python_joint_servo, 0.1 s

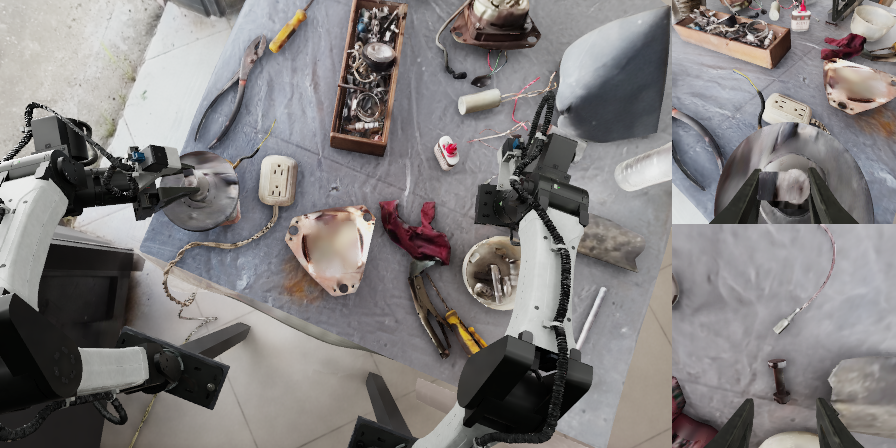R joints 0 133 110 -60 -2 -14, 479 -227 48, 13 3 -99, 25 -97 0, 47. L joints 35 99 64 -56 58 87, 324 282 140, 48 -70 -54, -80 -59 5, 34. Camera 248 -1 870, 12 4 -99, 35 -94 0
right.servo_j([-0.002, 2.314, 1.919, -1.047, -0.029, -0.249])
right.gripper.move(0.047)
left.servo_j([0.607, 1.720, 1.120, -0.970, 1.007, 1.516])
left.gripper.move(0.034)

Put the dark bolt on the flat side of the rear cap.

right.servo_j([-0.002, 2.327, 1.884, -0.967, -0.046, -0.281])
right.gripper.move(0.048)
left.servo_j([0.608, 1.755, 1.085, -0.873, 1.018, 1.535])
left.gripper.move(0.000)
